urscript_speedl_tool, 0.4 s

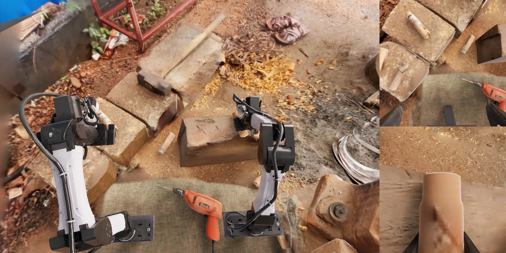R 236 1014 562, -11 91 40, 97 1 24, 40. L -312 692 348, -1 89 45, 100 -1 4, 92. Camera 1310, -1 88 48, 100 1 0

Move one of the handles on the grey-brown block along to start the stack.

speedl(in_tool([0.030, -0.092, -0.075, -0.05, 0.01, 0.09]), a=5) # right
rq_move(255) # right
speedl(in_tool([0.042, -0.046, 0.153, 0.12, -0.01, -0.26]), a=5) # left
rq_move(15) # left
